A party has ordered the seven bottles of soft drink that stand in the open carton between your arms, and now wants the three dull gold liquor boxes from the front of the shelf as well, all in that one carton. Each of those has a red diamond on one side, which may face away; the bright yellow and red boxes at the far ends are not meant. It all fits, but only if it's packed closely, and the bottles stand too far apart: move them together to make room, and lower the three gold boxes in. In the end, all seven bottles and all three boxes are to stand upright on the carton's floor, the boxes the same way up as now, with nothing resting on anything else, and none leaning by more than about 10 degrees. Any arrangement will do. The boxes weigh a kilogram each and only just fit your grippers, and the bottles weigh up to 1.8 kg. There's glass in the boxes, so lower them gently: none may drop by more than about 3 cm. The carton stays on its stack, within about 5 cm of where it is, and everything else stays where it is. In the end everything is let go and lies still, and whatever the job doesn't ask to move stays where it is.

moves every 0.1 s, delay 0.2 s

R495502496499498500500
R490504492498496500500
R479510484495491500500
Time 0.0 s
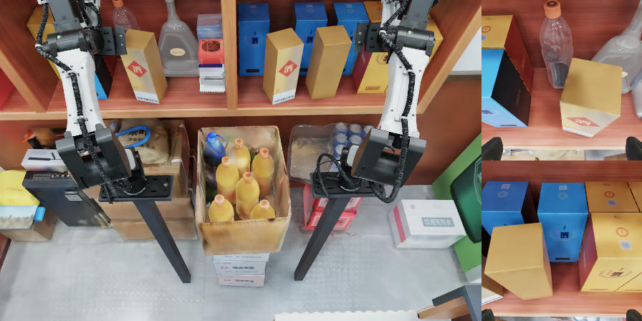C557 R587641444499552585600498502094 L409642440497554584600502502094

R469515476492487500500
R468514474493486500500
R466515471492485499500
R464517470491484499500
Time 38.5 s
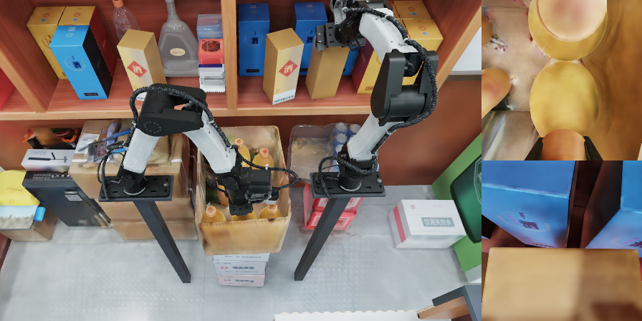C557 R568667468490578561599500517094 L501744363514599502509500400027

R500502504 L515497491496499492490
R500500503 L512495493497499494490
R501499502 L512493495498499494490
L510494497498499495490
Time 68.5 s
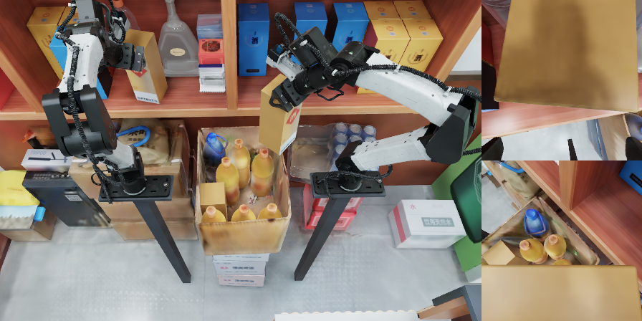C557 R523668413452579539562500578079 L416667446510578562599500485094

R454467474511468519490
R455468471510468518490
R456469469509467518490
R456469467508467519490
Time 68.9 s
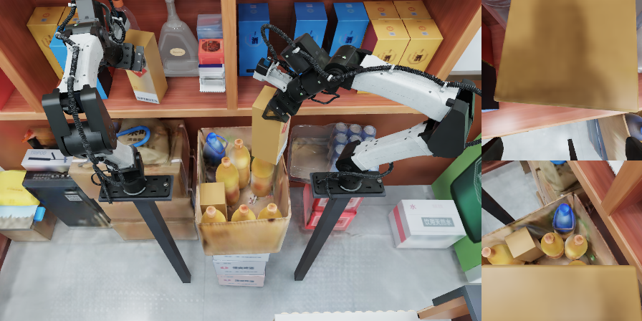C557 R516671405444580524540500592079 L416667446510578562599500485094

R457468466507467520490
R456473468506469520490
R455478469505472520490
R461476478504478520490
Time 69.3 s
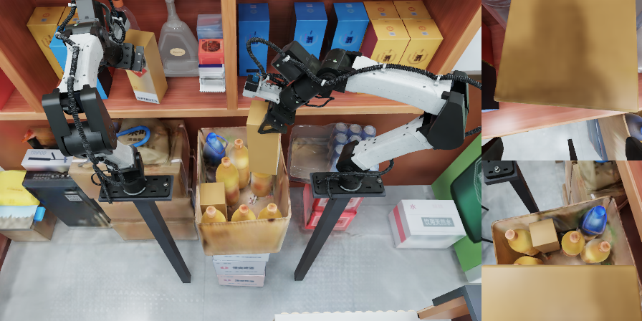C557 R511673395442581508515501599080 L416667446510578562599500485094

R461477484504483521490
R461477488504487522490
R459477489504488522490
R460476490503489522490
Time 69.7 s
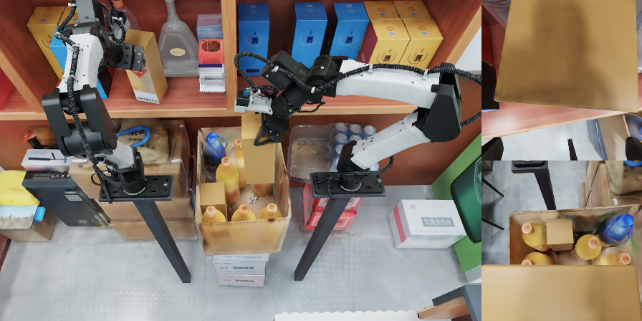C557 R506678389443582498499502600079 L416667446510578562599500485094

R464471493503490522490
R466469495503492522490
R467468496503493522490
R468470496503494522490
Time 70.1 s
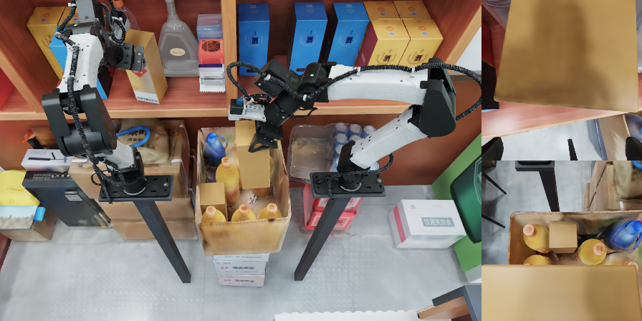C557 R503683387443582496496502600079 L416667446510578562599500485094

R468471496503495521490
R469472497502495520490
R468471498502496520490
R470468499503497521490
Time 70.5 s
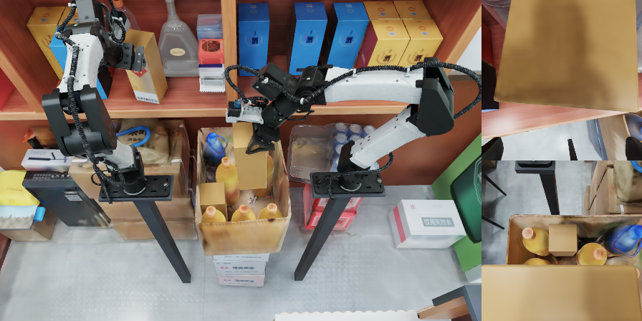C557 R501685387442582496494501600080 L416667446510578562599500485094

R472465499503497521490
R473463498503496521490
R473463499502496521490
R474463499502496520490
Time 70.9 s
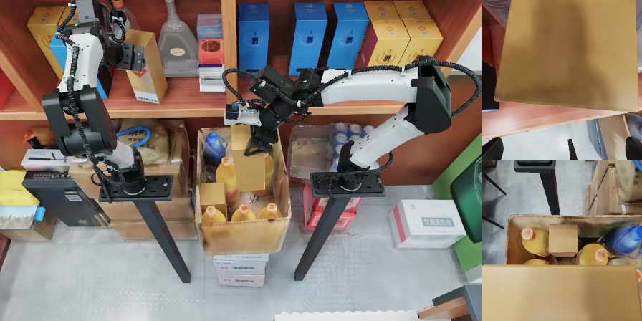C557 R500686387443582496494501600080 L416667446510578562599500485094

R474463499502496520490
R474463498502496520490
R474463498502496520490
R473468498502496521490 L499502503
R472472498502496522490 L498504505
R469486497502495523490 L500502510
R467496496501495524490 L503499515501501501500
R464503495501494525490 L504497518502502501500
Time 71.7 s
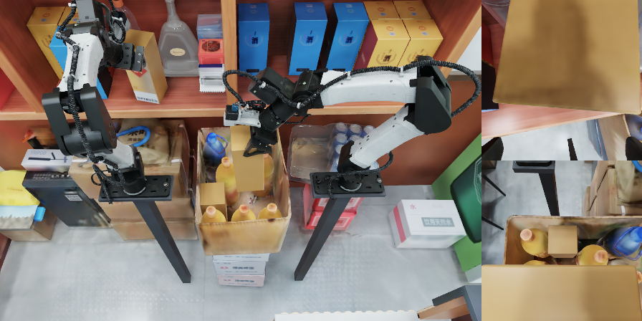C557 R500688387442581496494501600080 L416667447510579561599499485094

R461502495501494526490 L504493522503502501500
R459485496502494528490 L502493518503501501500
R455481497502494530490 L503493518503501501500
R453482498502494531490 L503494519502502501500
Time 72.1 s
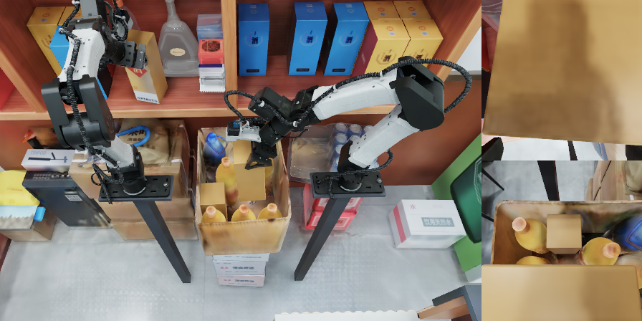C557 R501704386444583495494502600080 L417668451511579560599499483094

R453480497502494530490 L503494518
R457486496502493528490 L503495519
R458490495501493527490 L503496518
R458488496502494527490 L503495518503501501500
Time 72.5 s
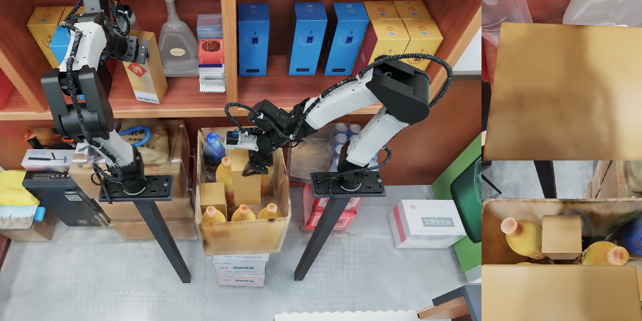C557 R499714387440580496494501600080 L418668455512579560598499481094

R457489496502494527490 L501495518503500502500
R456490496502494528490 L501495518502500502500
R455486497502494528490 L501495517
R455488498502495528490 L500496516
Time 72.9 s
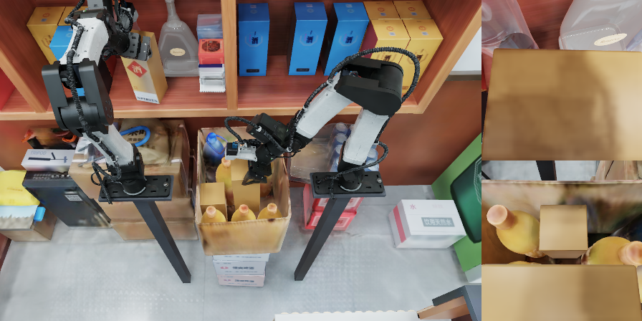C557 R498726386441581495494502600080 L419668459513579560598499479094

R455490498502495529490 L501497513
R455486498502495529490 L500497511502499501500
R449485500503495530490 L500496509502500500500
R441482502504495532490 L500496508
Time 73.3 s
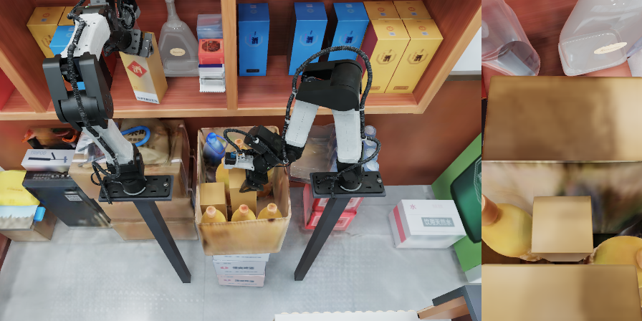C557 R496739386440580495494502600080 L420668463514579560598500478094

R441483502504495532490 L500496507
R443481502504495531490 L500496506
R449474502504495530490 L500497505
R453472501504495529490 L500497505
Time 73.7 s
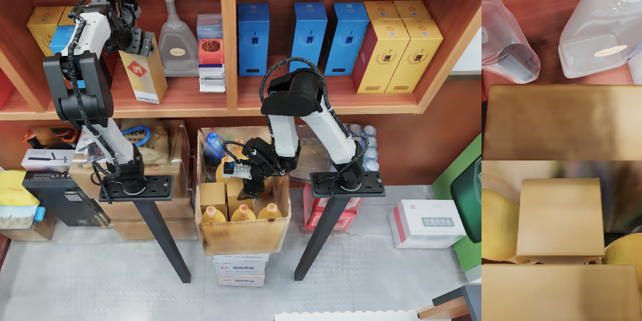C557 R494751386438579495494502600080 L420668464514579560598500478094

R456473500503495527490 L500497504
R456474500503495527490 L500497504
R456471501503495527490 L500497503
R456467500503495527490 L500498503
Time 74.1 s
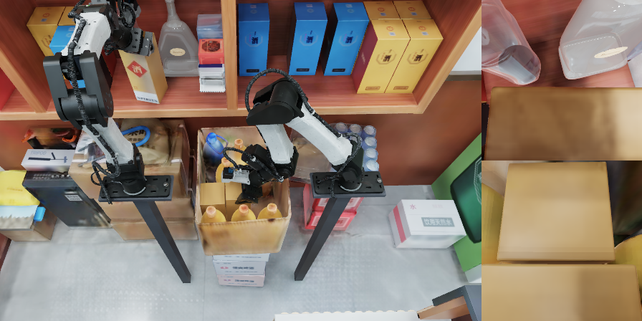C557 R493759386437577495494501600080 L420668464514579560598500478094

R462468500503495523490 L500499502
R468472499502496519490 L500499502
R468471499502496519490 L500499502
R473477498501496516490 L500499502
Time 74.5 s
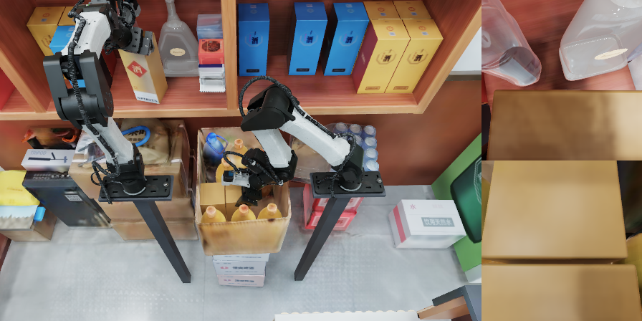C557 R493763386436577495494501600080 L420667465514578561598500478094

R478482498501496513490
R481486497501496511490 L500499502
R481486497501497511490 L501499502
R484489497500497510490
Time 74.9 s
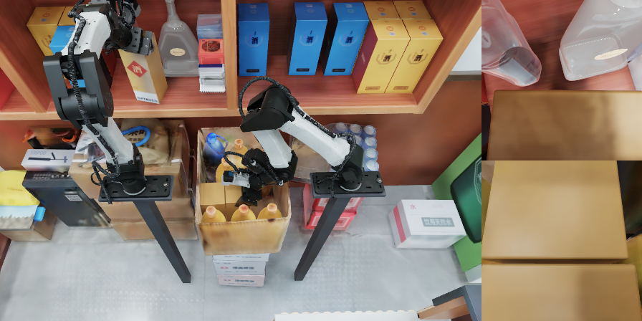C557 R493763386436577495494501600080 L420667465514578561598500478094

R486491497500497508490
R488493497500497507490
R490494496500497506490
R492495496499497505490
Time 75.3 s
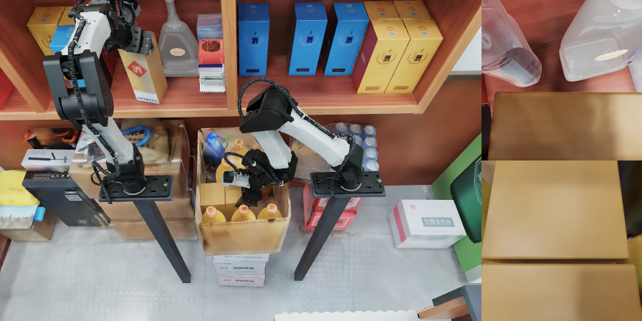C557 R493764386436576496494501600080 L420667465514578561598500478094

R494498496499497504490
R495498496499497504490
R495498496499497504490
R495498496499497503490
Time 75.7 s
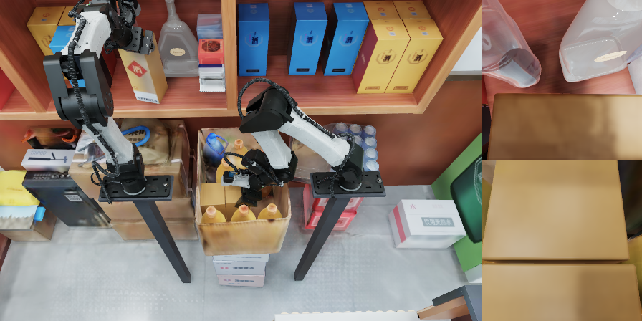C557 R492764386436576496494501600080 L420667465514578561598500478094

R495498496499497503490
R496498496499497503490
R496498496499497503490
R496498496499497503490
R496498496499497503490
R496498496499497503490
R500501495499498501516 L499500500499500500460
R503504495499498499516 L499500500499500500460
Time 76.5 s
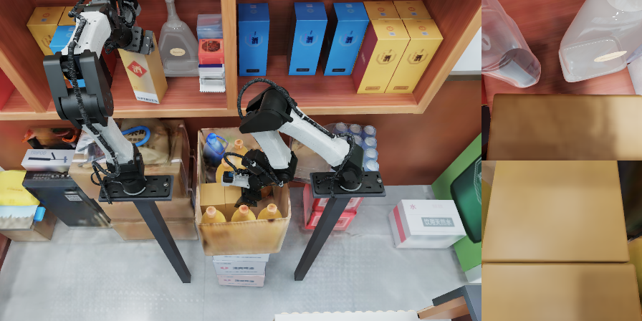C557 R492764386435576495494501600080 L420667465514578561598500478094

R503504495499498499513 L498500500500500501460
R506503493498497499500 L498501499500500501460
R513497491497497496500 L498492501502500501460
R521492488496497494500 L499484504505501500460
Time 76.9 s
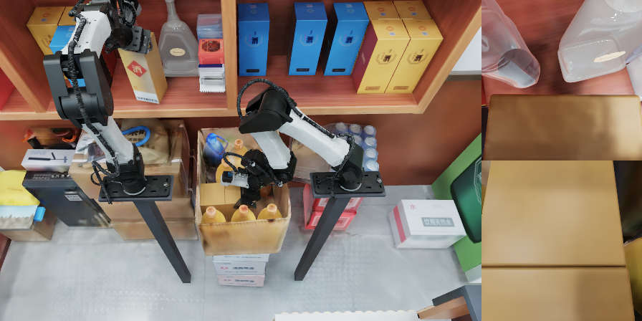C557 R491764387435576496495500600094 L420667465514578561597500478078

R521479488496497494500 L499473509509501500490
R519467489497497495500 L500462513514501501490
R514458492498498496500 L500455515517502501490
R515456494499498495500 L500448517520502501490
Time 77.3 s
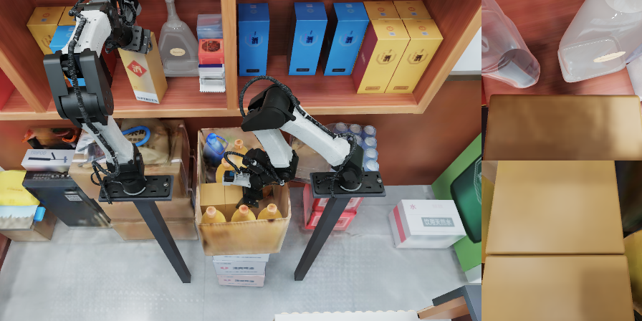C557 R494761386437577496495501600094 L420667466514578560597499478078

R519468493498498493500 L500445518521502501490
R525472495498500491500 L501442519522502501490
R532476497497502489500 L501438521524502501490
R535475498497503488500 L501436522525502501490
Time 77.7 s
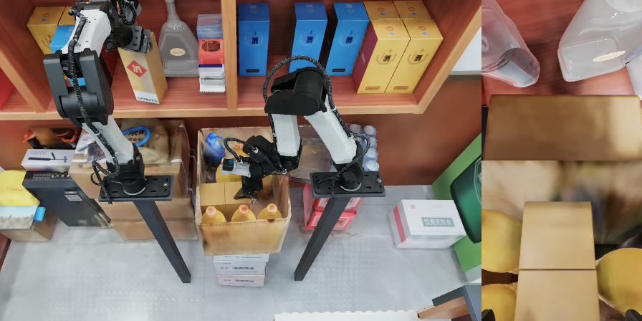C557 R492746387434575497495500600094 L420667465514579560597499478078

R535472503498506490500 L501436513526503501490
R539475507497509490500 L501438503526504500490
R541482506497510490500 L501438497526505500490
R543485509496513491500 L500441484526505500490
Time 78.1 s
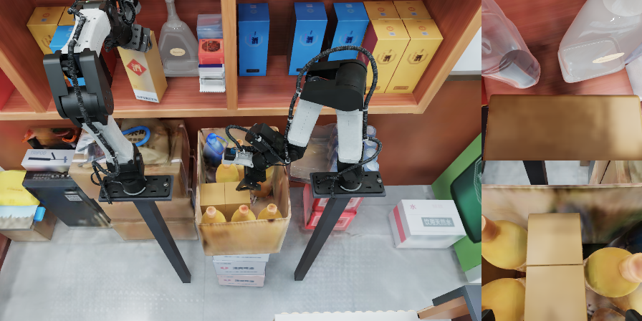C557 R495731388435576500498499600094 L420666466514578560597499478078

R544486511496515491500 L497444473525506501490
R543487512496515492500 L496448471524506502490
R540485513496516493500 L496452469522506502490
R540486512496516493500 L498456469521507503490
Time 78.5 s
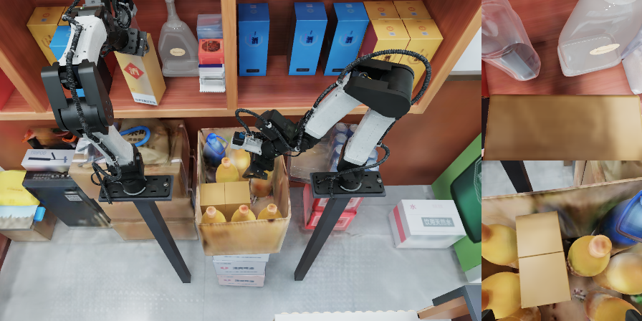C557 R501721394435576509512499599094 L419664458515577563598499478078

R539483514496516494500 L499459467520508502490
R539482514496517495500 L500462465520509503490
R539481515496517495500 L502464464519509503490
R536482512496516495500 L505466468519510503490
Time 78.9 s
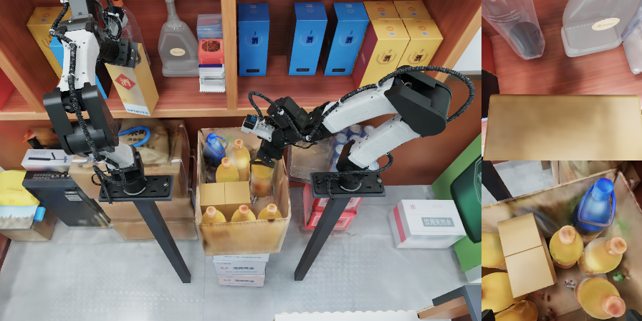C557 R509712401437575520529499596094 L415663445513576563598500480078

R538483512496517495500 L515468471518513503490
R540483511496517495500 L523470474518515502490
R537487509496515496500 L526471481518515502490
R537488507496516496500 L536471486517516501490
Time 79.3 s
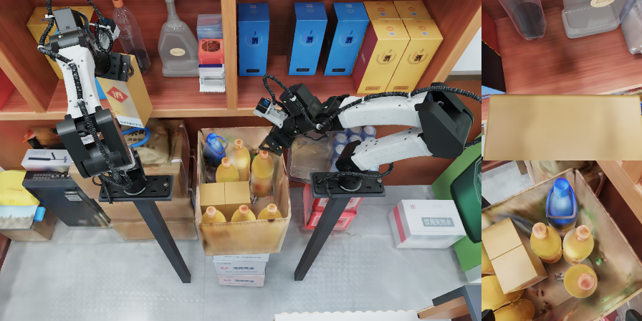C557 R518704408442576530546499589094 L413663432513576563598501479078

R538489506496517496500 L544472491517516500490
R534491504497515497500 L542472496517515500490
R532491504497514497500 L543468501518513498490
R531493503497514497500 L540465506520510497490
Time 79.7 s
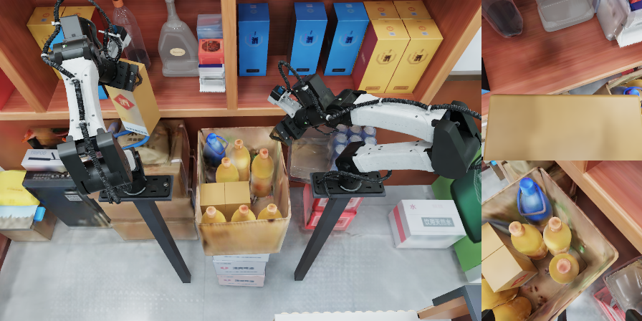C557 R528698412449576539561500579094 L423662425521576562594502466078

R532492503497514498500 L542461512522509496490
R525494501498511499500 L533459515523506494490
R525493501498511499500 L532459519523504493490
R526493501498512498500 L536460521522504493490
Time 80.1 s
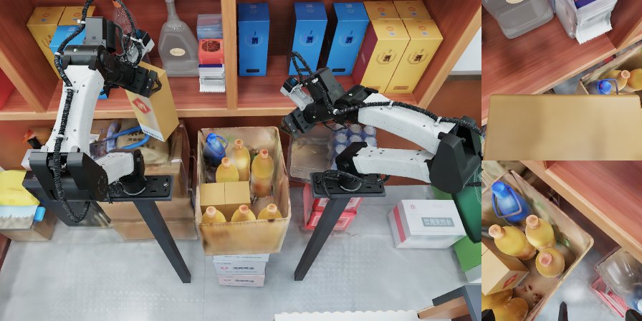C557 R535695415455577545571500570094 L435662421529577557588501453078

R529490504498514499500 L542462521521506492490
R524492502499511499500 L537462522519504490490
R524493501498511499500 L537460521519503488490
R525493500498511499500 L540456518520504488490
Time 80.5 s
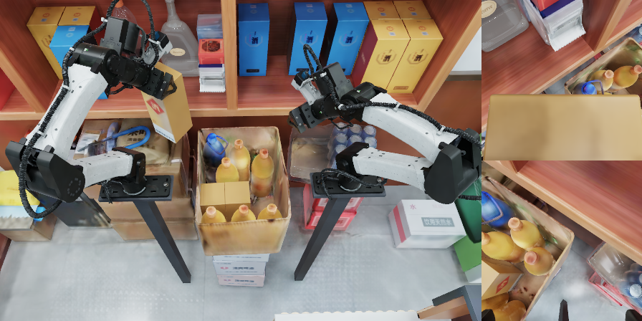C557 R543691418463577551581500559094 L448662419536577553582501443078

R528489502499514500500 L547451515521507487490
R522491500499511500500 L542449516521505484490
R522492500499510500500 L542448515520506483490
R524492501498511500500 L545447512520507483490
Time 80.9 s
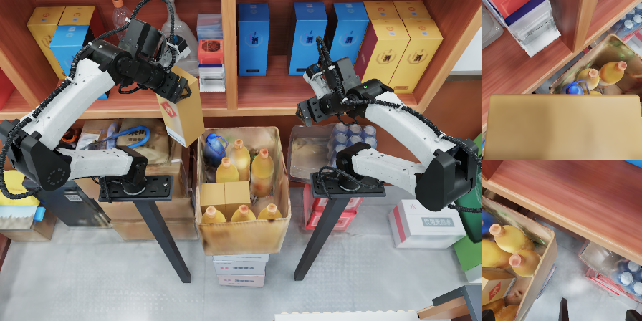C557 R550689421470578555587500549094 L457664418539578549577501437078

R528490502498513500500 L552448509519509483490
R519492499499508500500 L545447511518507481490
R518492499499508500500 L546445509518507479490
R521492499498510500500 L548444507518509479490
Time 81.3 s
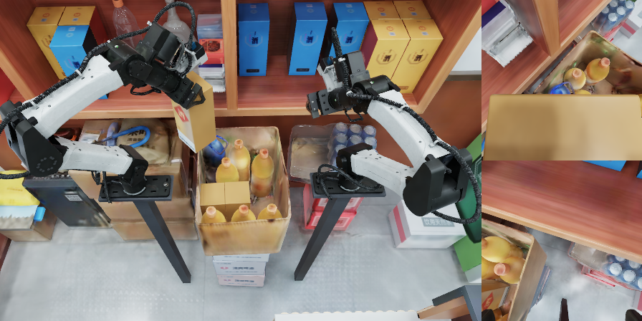C557 R558685424479577560594500534094 L467666414543580543569501428078

R525489502498512500500 L553445503518512479490
R525489503498512500500 L558447498515515478490
R524491502497512500500 L558447496514516477490
R515496499497507500500 L547444502514511477490
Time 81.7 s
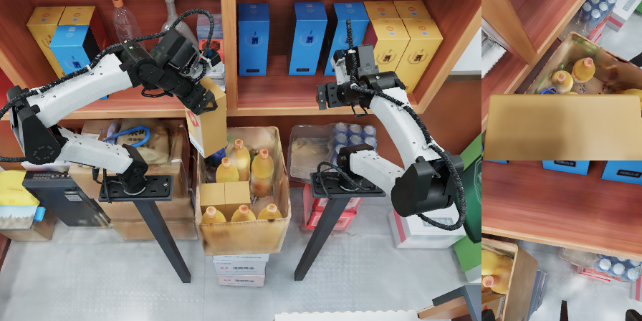C557 R566681427489576563598500518094 L477668409548580536559501419078

R513497498498505500500 L546443502514511476490
R509499497498504500500 L550443499514513476490
R507499496498502500500 L545443501514511476490
R504499497498501500500 L552445497513514476490
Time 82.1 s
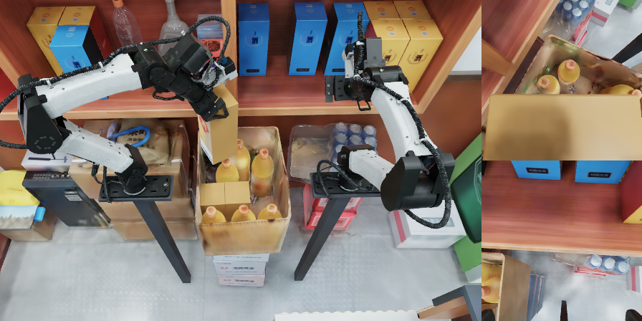C557 R573678429496577564600500507094 L485669405552581529549500413078

R506499497498502500500 L555445494512516476490
R504500496 L549444498512514476490
R502500495 L554444494511516476490
R499501495 L544441499512512475490
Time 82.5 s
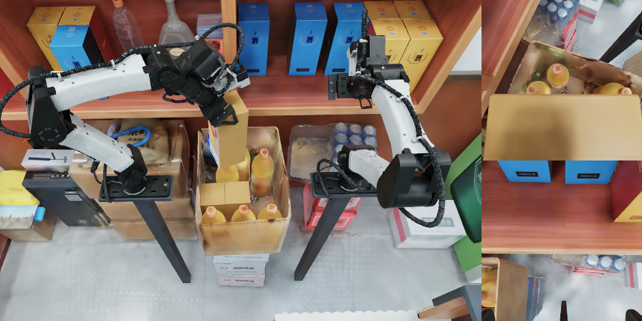C557 R575677429499577564600500503094 L493671401554581522539499408078

R499501495 L551442495512515475490
R499502495 L544442498511512475490
R499502495 L549444495510514475490
R499502494 L556448492509515475490
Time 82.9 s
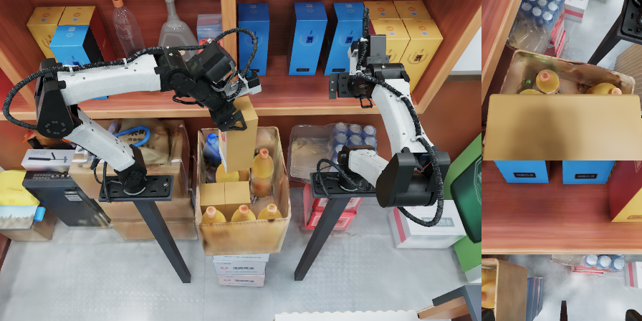C557 R575677430499577564600500502094 L499672397556581516529499404078

R499502494 L551447495509513475490
R499501494 L556449492508515475490
R499502494 L546444497508511474490
R499501495 L546444497508511474490
